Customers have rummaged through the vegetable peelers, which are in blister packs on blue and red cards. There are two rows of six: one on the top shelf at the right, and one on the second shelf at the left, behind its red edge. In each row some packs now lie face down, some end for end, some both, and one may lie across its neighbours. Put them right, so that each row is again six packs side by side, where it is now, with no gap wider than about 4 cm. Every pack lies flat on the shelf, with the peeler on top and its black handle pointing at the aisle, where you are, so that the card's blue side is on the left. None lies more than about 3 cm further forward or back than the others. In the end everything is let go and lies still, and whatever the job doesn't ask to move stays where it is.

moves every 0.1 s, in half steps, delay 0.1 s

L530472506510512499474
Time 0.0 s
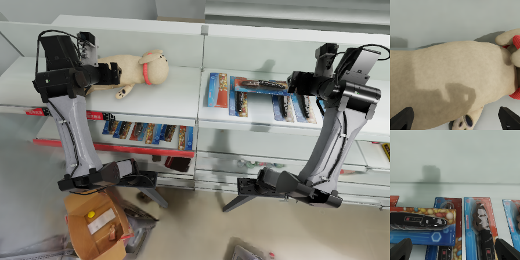C560 R595608365506556582600501492092 L422607375504555583600500495092

L561444510518526501474
L583430517522536499486
L587424521526538496500
L573440519522532497500
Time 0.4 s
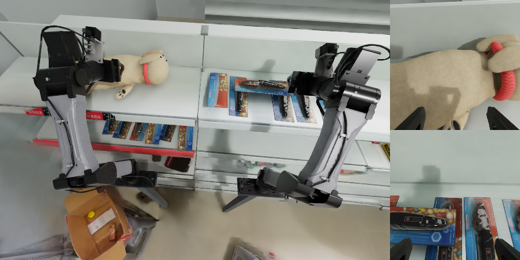C560 R595608365506556582600501492092 L430602376514551585599501483067

L578450523518534495500
L584450527518536493500
L582450527518536493500
L586456527518536493500
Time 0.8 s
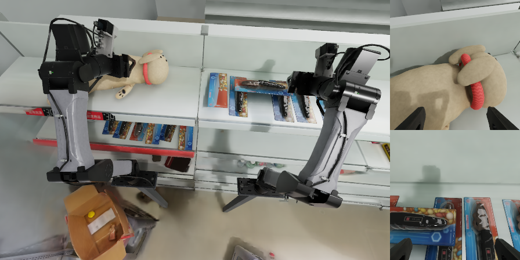C560 R595608365506556582600501492092 L443598380531548582593500464067

L592458526516538493500
L592460524515536491500
L594462524515536491500
L594466522515536491500
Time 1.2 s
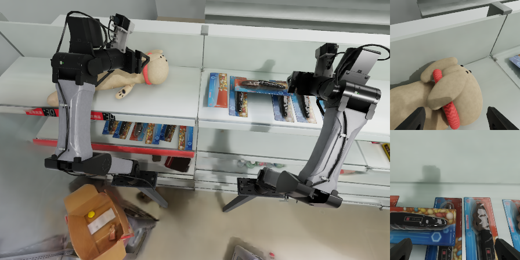C560 R595608365506556582600501492092 L454597383544546577587499451067

L599466520513538491500
L601466520513538489500
L603468516513536489500
L603472514513536489500
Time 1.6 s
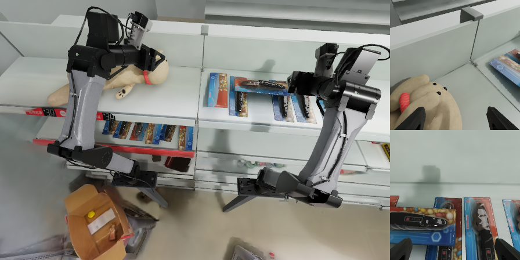C560 R595608365506556582600501492092 L469598386558545568577497436067

L575468509513526491500
L575468509513526489500
L581470507513528489500
L599474506513534489500
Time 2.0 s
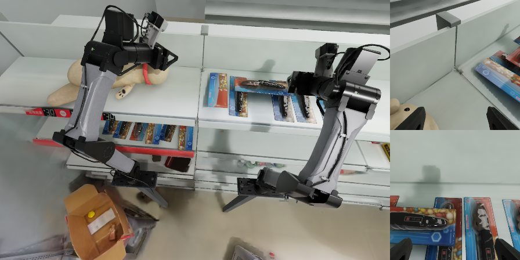C560 R595608365506556582600501492092 L480599388567544560568496427067

L578476505511526491500
L576478503511526489500
L582476501513526489500
L598476498513532487500
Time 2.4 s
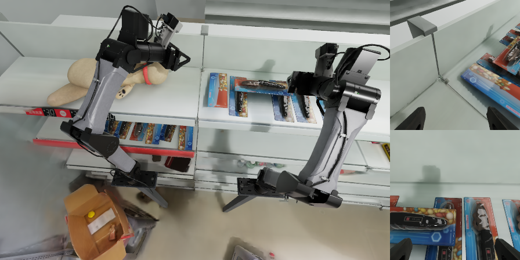C560 R595608365506556582600501492092 L493600388575543551558495419067

L578478501511526489500
L576482501511524489500
L580482497511526489500
L598482492513530487500
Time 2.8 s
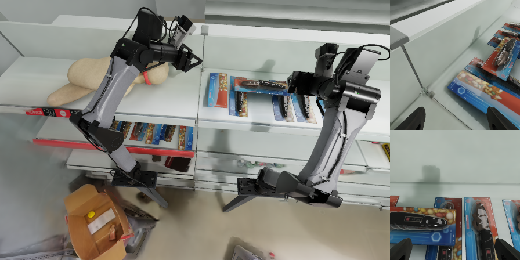C560 R595608365506556582600501492092 L504602388581542542549494413067

L580480495511526489500
L578486493511524489500
L580486493511526487500
L595488486513530487500
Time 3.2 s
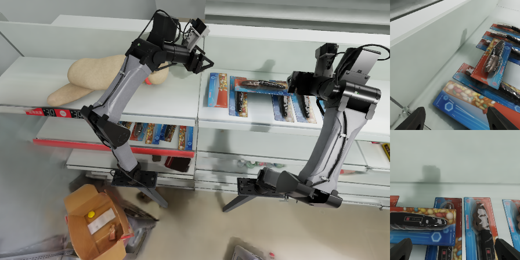C560 R595608365506556582600501492092 L516605388585540533539493408067

L577486489511524489500
L577492489511524489500
L579492487513526487500
L593494484513528485500
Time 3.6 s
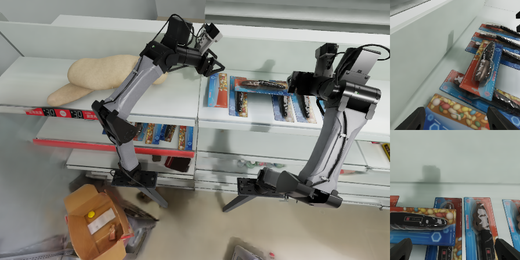C560 R595608365506556582600501492092 L527608386589539525530492405067

L575492487511524487500
L575496485511524487500
L577494481513524487500
L587494477513528485500
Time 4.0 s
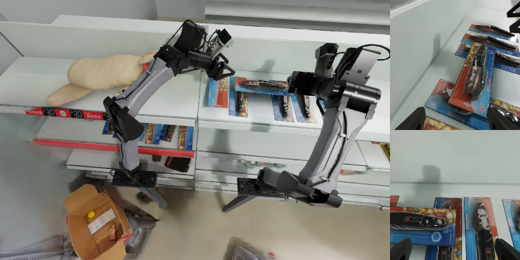C560 R595608365506556582600501492092 L536611385591537518522492403067

L575496479513524487500
L565498482511522487500
L553494485511518487500
L551490485511518487500
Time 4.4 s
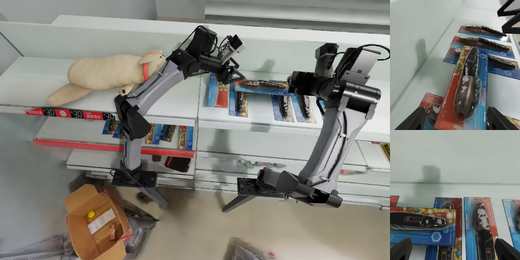C560 R595608365506556582600501492092 L546615382593535510513492401067

L549490483511518487500
L543488485511516487500
L537488486509514489500
L533488488509514489500
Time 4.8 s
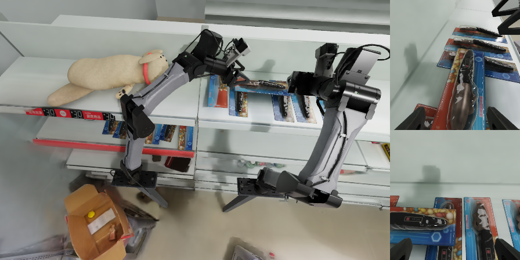C560 R595608365506556582600501492092 L552617381594533505508493401067

L533488488509512489500
L533490488509512489500
L533492488509512489500
L529492490507512492500
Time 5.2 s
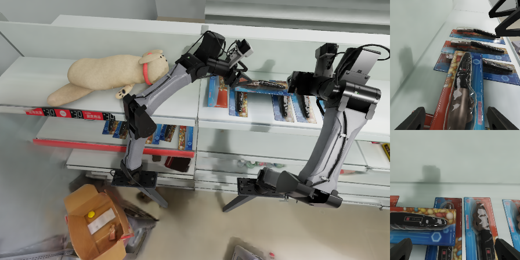C560 R595608365506556582600501492092 L554617380595532504506494400067

L524490493507510492500
L518488493507510492500
L515486491507508492500
L515486491507508492500
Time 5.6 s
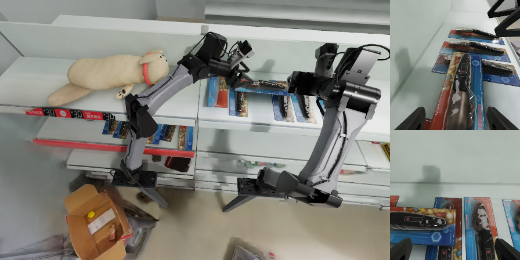C560 R595608365506556582600501492092 L555617380595532503505494400067

L514488493508508494500
L514492493506508496500
L510494495504506496500
L506496498
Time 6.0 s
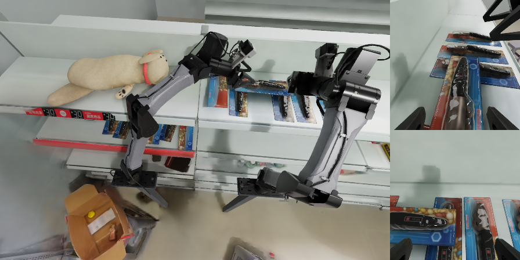C560 R595608365506556582600501492092 L557616379596529501502496400067

hold
hold
hold
hold
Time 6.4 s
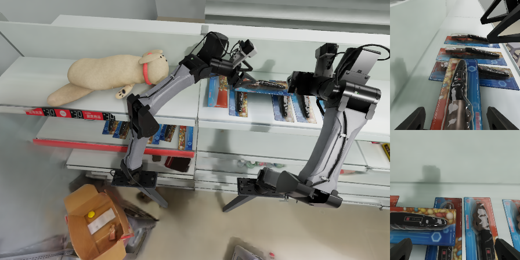C560 R595608365506556582600501492092 L557615379596528500501497400067

L500522500500500506500
L500536500501502510500
L500544500501504512500
L500554500499504514500
L498560498495504516500
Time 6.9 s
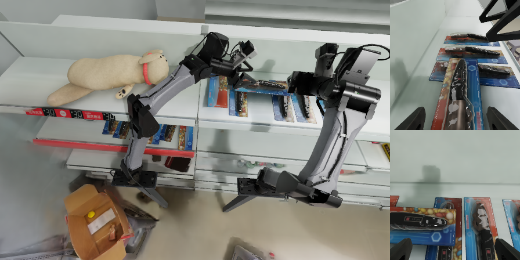C560 R595608365506556582600501492092 L558616379596528499499501400067

L496560496493502518500
L496560494493502518500
L496558494491502519500
L496558496491502517500
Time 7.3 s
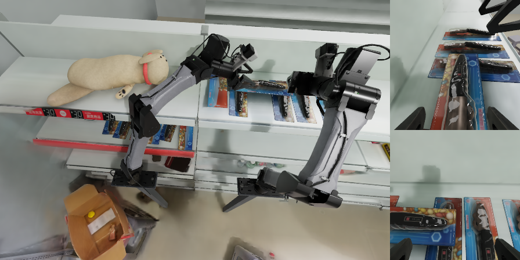C560 R595608365506556582600501492092 L558619378595531498497503400067

L494560496491502517500
L494556496491502517500
L492548497491500515500
L492540497491500513500
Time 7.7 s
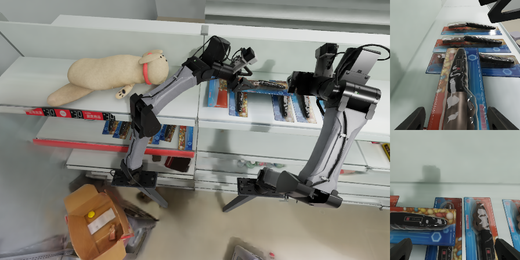C560 R595608365506556582600501492092 L558622378594533498496503400067

L492536497489500513500
L492534497489500513500
L494534496489500511500
L494530496491500511500
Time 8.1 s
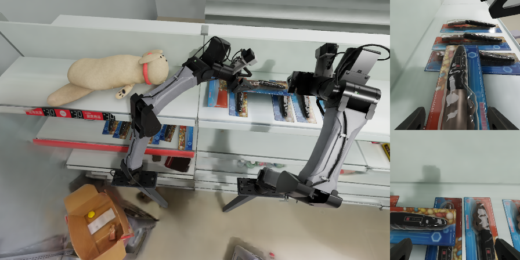C560 R595608365506556582600501492092 L558624378594535497496502400067

L492524497493500508500
L494522496493500508500
L494518498494500506500
L496514500
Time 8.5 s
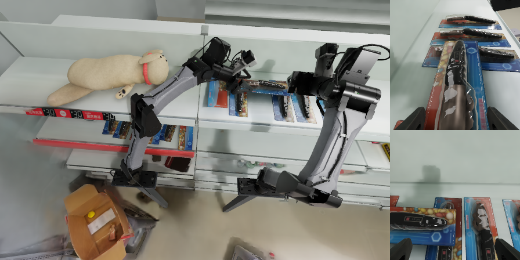C560 R595608365506556582600501492092 L558625378593537496496500400067

L498508500
L500506502
L500504502
L500504502
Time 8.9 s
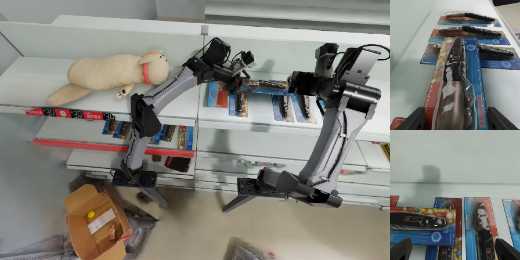C560 R595608365506556582600501492092 L557626377592538496496498400067

hold
hold
hold
hold
